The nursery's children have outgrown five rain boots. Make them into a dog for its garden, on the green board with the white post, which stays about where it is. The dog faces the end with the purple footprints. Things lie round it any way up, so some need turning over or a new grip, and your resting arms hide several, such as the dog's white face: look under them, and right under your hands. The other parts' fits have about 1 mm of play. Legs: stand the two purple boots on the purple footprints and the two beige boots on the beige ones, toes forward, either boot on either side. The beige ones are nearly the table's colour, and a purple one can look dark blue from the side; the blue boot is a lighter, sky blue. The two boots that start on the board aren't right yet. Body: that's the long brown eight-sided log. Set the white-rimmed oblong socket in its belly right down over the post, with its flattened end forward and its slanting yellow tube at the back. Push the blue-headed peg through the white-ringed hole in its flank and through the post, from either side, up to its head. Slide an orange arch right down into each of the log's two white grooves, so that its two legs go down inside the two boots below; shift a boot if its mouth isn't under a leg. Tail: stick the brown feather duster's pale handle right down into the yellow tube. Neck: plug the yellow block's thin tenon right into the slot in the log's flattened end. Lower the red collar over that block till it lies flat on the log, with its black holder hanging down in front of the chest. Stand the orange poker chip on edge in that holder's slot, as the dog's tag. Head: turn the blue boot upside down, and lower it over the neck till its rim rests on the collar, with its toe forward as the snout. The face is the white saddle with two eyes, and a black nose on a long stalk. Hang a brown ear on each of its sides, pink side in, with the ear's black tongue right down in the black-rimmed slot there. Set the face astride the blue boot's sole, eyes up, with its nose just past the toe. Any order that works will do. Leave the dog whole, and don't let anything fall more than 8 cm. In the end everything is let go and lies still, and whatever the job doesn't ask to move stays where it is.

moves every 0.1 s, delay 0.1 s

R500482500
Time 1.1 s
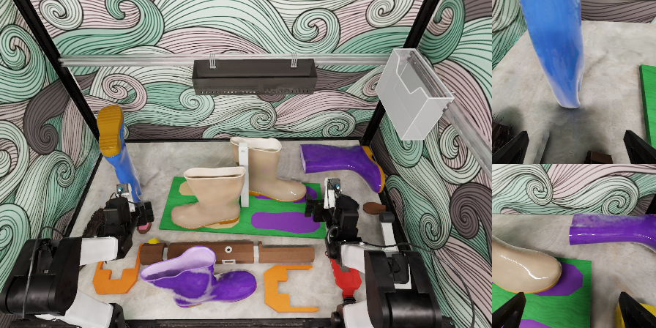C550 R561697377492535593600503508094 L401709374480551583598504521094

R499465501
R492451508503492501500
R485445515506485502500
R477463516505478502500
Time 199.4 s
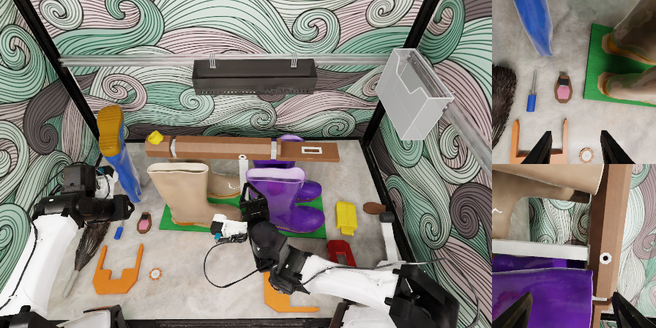C550 R500660353478505597493400503080 L409681351511586550598483506048

L477536499498504506500
L476536499498504506500
L476537498498504506493
L476535497498503506493
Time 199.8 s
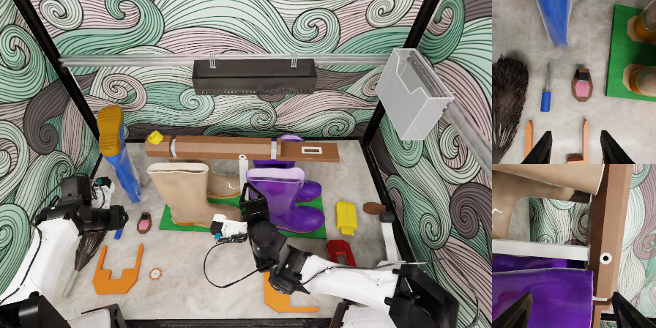C550 R500660353478505597493400503080 L401693350507588547599489505046

L479531498499503506500
L482525499499503505500
L485520498499503505500
L487517498499502504500
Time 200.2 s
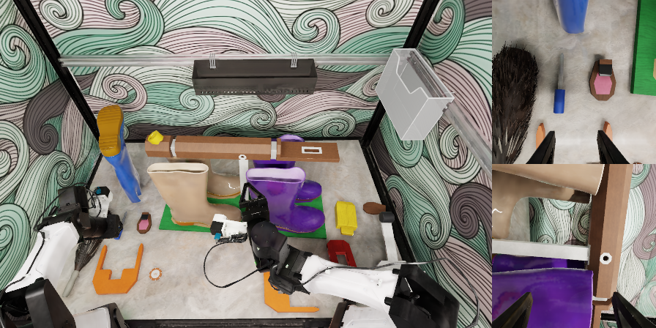C550 R500660353478505597493400503080 L395702348504589545600494504042

L489516496499501503500
L490515496498501503500
L492514495
L493513496
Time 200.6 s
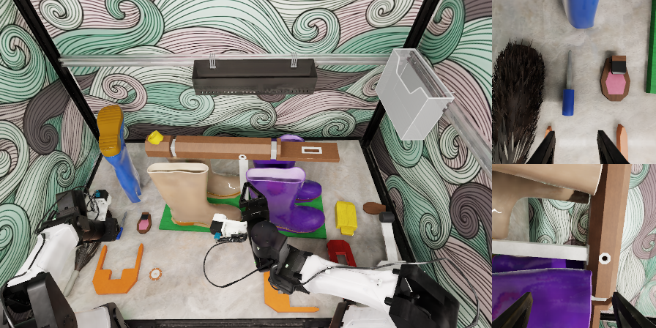C550 R500660353478504597493400503080 L392705348501589545600497502042

L493513495
L493513495498500501500
L495512495
L497509495
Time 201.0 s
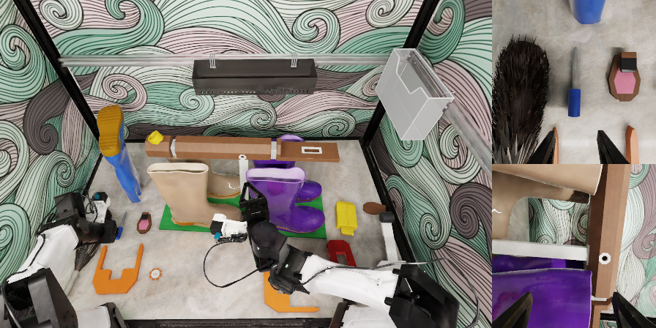C550 R500660353478504597493400503080 L390708348500589545600499502042

L498507496
L499506496
L499506495
L500506495
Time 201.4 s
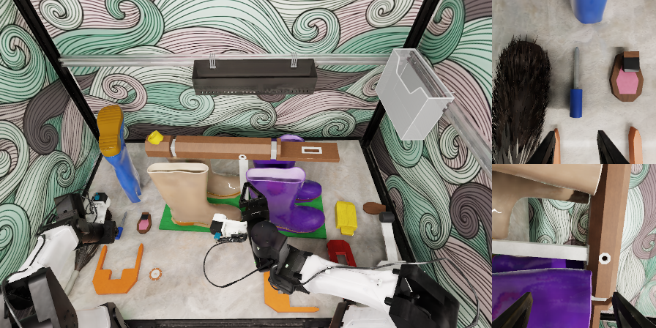C550 R500660353478504597493400503080 L390708348500589545600500502042

L500506496
L500504497
L500502498
hold
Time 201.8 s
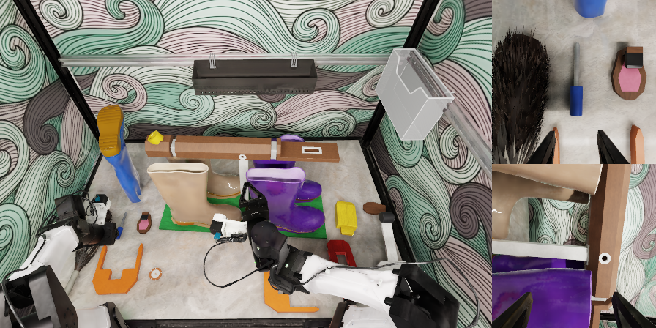C550 R500660353478504597493400503080 L389709347500590544600499502042

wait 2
L501512505499501500500
L502524512500502500500
L502529515
L502525517502503501500
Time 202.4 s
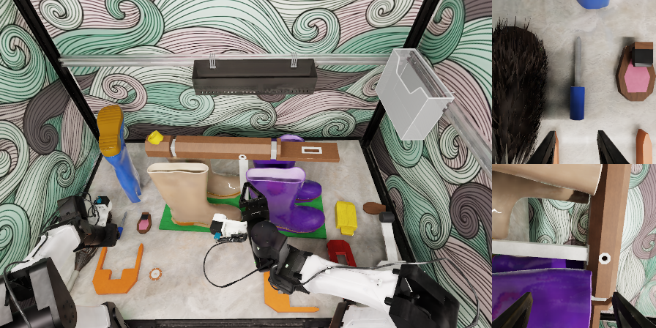C550 R500660353478504597493400503080 L389715347501591541600498502042

L500515520505502502500
L499511520505501502500
L499507515504501502494
L499503512503501501494
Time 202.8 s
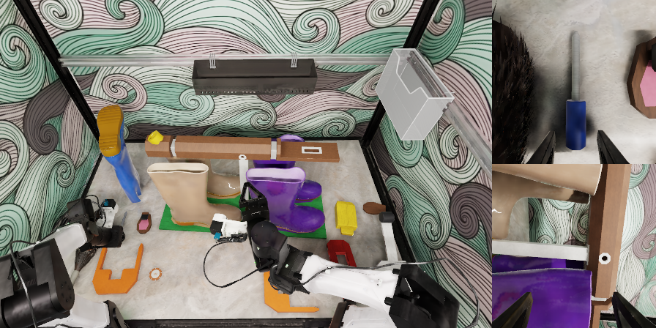C550 R500660353478504597493400503080 L390722350502591541600498500040

L500501509503500501495
L501501507
L502501506502500500491
L502501504501500500492
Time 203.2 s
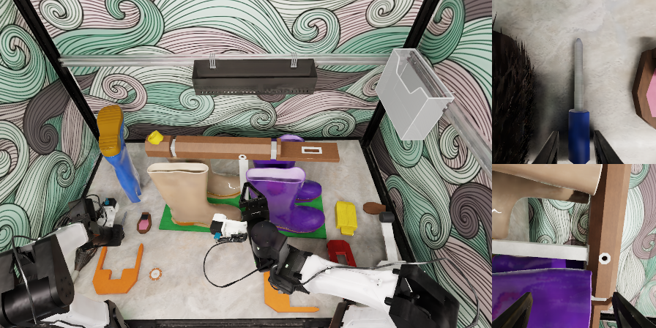C550 R500660353478504597493400503080 L389723352501590543600499500033

L502500503
L502500503
L503500503
L502500503
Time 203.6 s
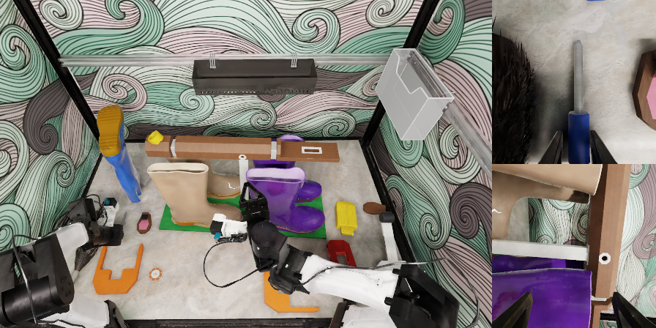C550 R500660353478504597493400503080 L389723352501590543600499499028

L501500502501500500489
L500500501500500500489
L500500500500500500494
hold
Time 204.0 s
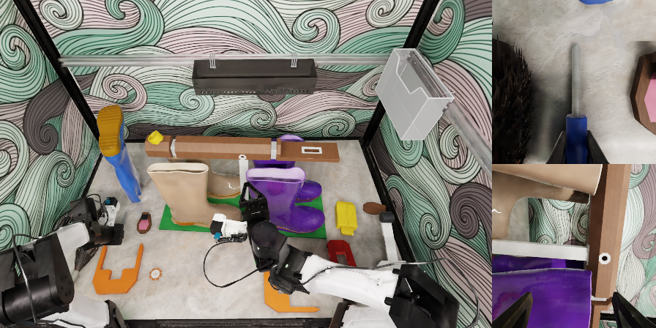C550 R500660353478504597493400503080 L390723353501590544600499499018

hold
hold
L500500500500500500482
L500500500500500500482
L500500500500500500484
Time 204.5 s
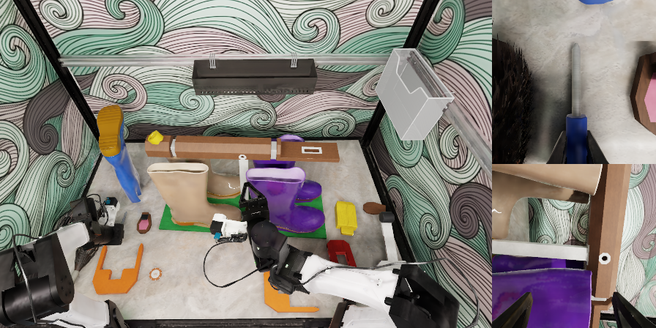C550 R500660353478504597493400503080 L390723353501590544600499499018

L500500500500500500484
L500500500500500500484
L500487500
L500475499
L500463499
L499453502
L499463502
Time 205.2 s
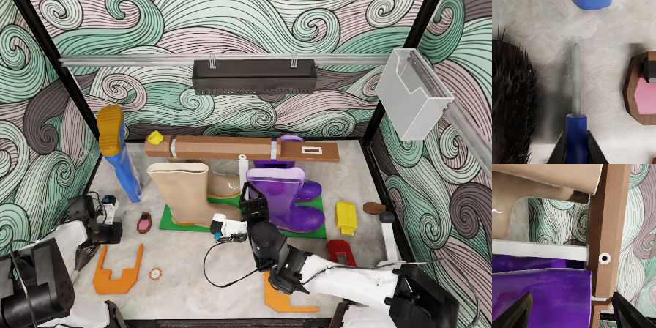C550 R500660353478504597493400503080 L390718353501590543600499499017

L501479498
L502492495
L501493497
L500492500
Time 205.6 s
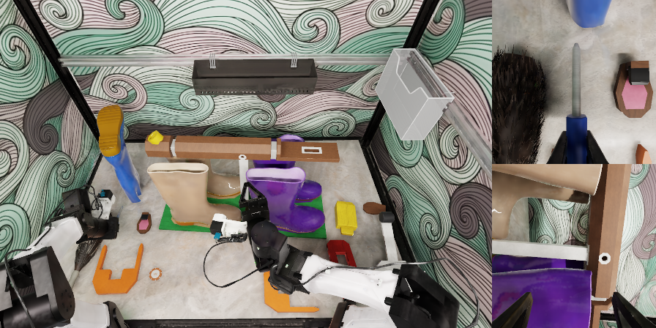C550 R500660353478504597493400503080 L390713353501590543600499499017

L499491501
L499490503
L499491504
L499494504
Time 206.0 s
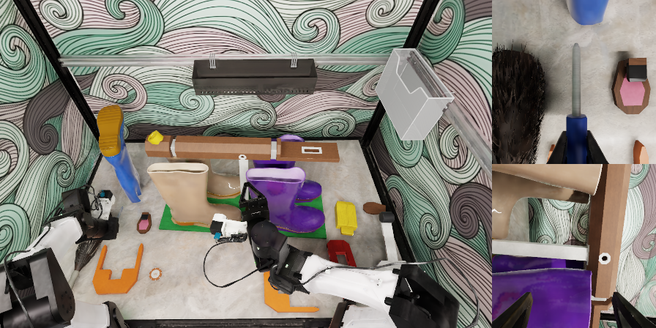C550 R500660353478504597493400503080 L390712352501590543600499499017

L500498501
hold
hold
R511504496500503501500 L512492496499500498490
R522508492500505502500 L524484492498500497490
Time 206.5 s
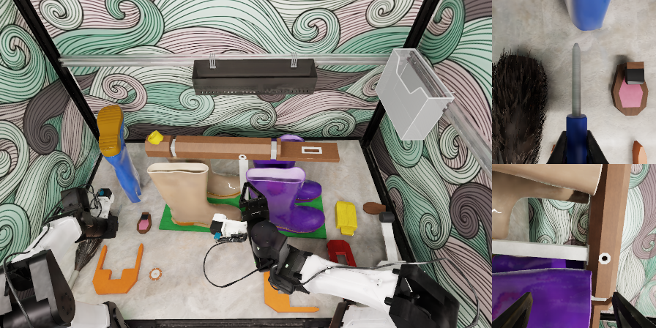C550 R500660353478504597493400503080 L390710353501590543600499499018

R524509491500506502500 L525483491498500497490
R528511492500507502500 L526481487497499496490
R528512496500507502500 L527484482495498495490
R530516497499508502500 L531482478494497495490
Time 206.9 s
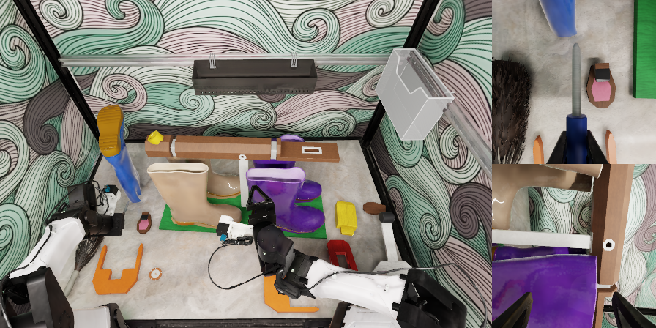C550 R506662351482504598495400503080 L399704351504590544600497497018

R524513498499506501500 L523487483495497496490
R517507499500505501500 L522488481495497495490
R511504499500503501500 L523488479494496495490
R509504499 L529483477494497495490
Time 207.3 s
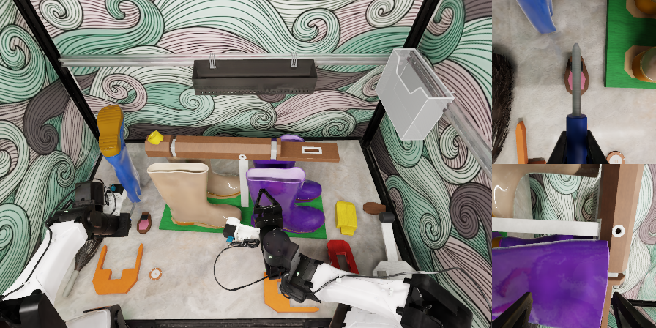C550 R510664351486504599496400504080 L407698347508590542600492497018

R508505499 L522486483496498496490
R509505499 L520486482495497496490
R507504499 L521488478494496495490
R505501499 L528483476495498495490
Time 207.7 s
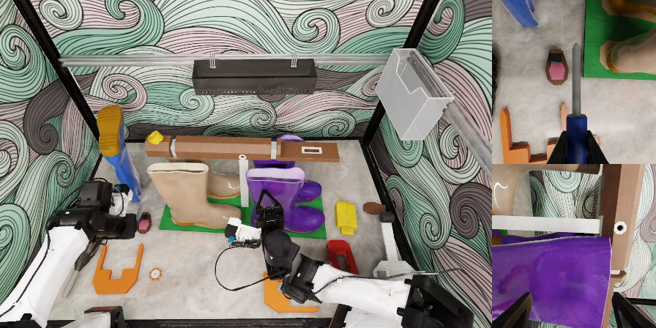C550 R512665351487504599497400504080 L416691342512591540599488497018

L520486481496497496490
L519486482495496496490
L521486481494496495490
L528482479495497494490
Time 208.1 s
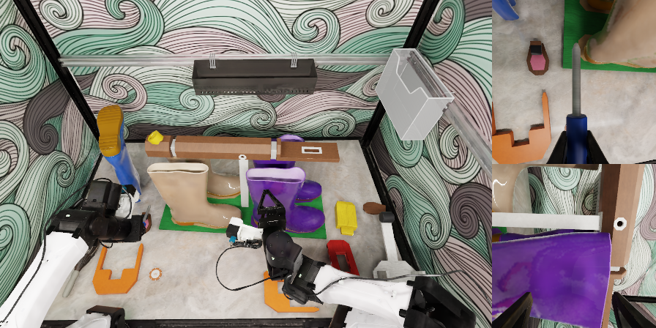C550 R512665351488504599497400504080 L425685337517591539598483497017

L519487483496497496490
L520487487496496496490
L523486491496496495490
L532481492497498494490
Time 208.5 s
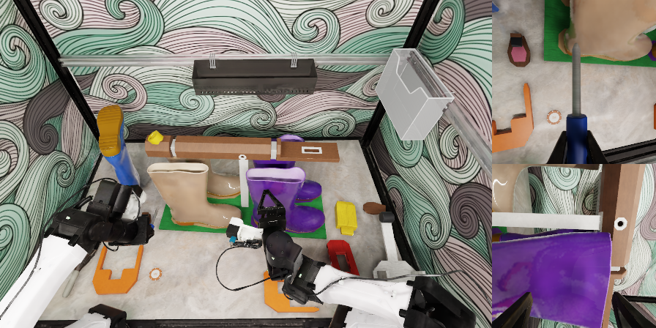C550 R512665351488504599497400504080 L434678332523590538597477496017

L522488496497497496490
L522490499497496496490
L525490502497496496490
L534484504499498495490
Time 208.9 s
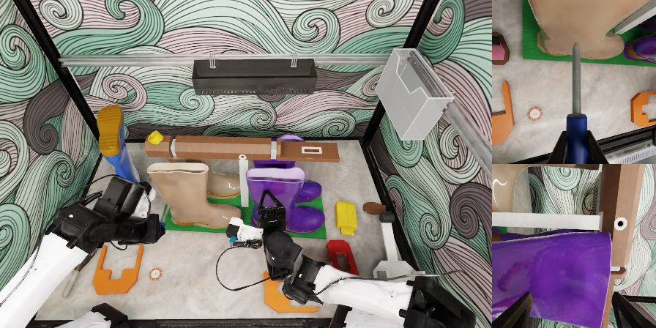C550 R512665351488504599497400504080 L444672330529588537595471495018

L525488505499497496490
L524489507500496496490
L528488509500496496490
L537484510501498495490
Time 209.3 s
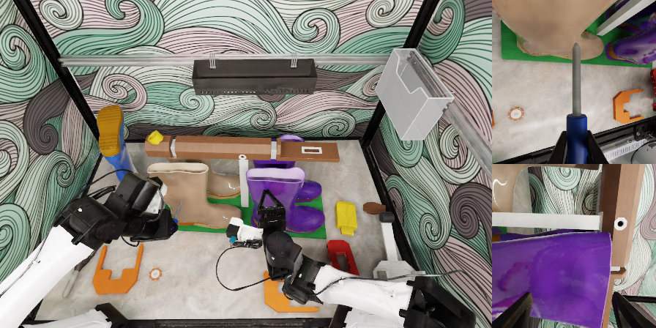C550 R512665351488504599497400504080 L453667330534587536594465495018

L528489510501498496490
L528489513502496496490
L530488515502496496490
L539483518503497495490
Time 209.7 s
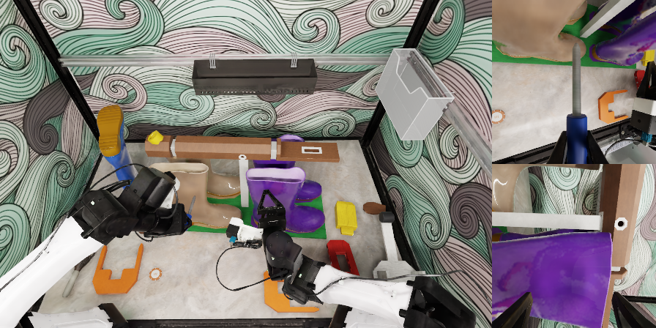C550 R512665351488504599497400504080 L463662331538585536592461494018

L530489516503497496490
L529489518503496496490
L531489520504496496490
L539485524505496495490
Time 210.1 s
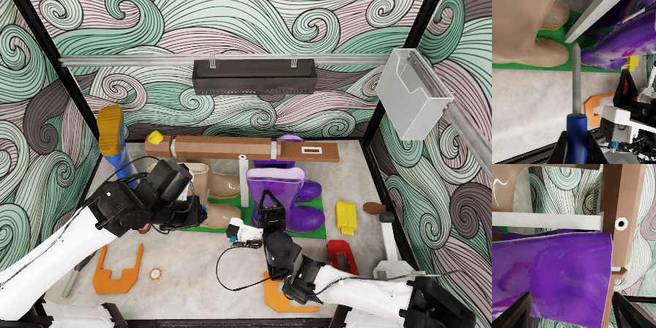C550 R513665351488504599497400504080 L473657334542582538590457494018

L531491520504497496490
L529491522504496496490
L528491522504496496490
L531490523505497496490
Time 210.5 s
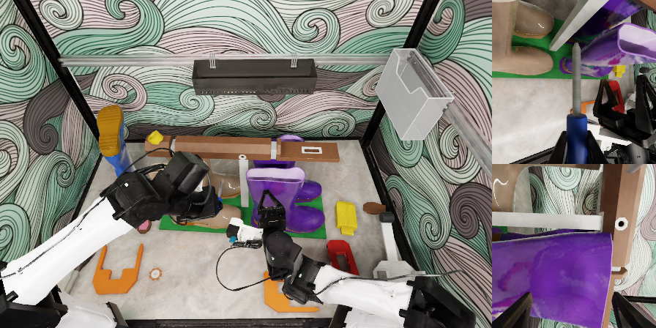C550 R513665351488504599497400504080 L483652338545579541588453494018

L529492520505497496490
L522496517504498497490
L518497517504498498490
L515498518503498498490
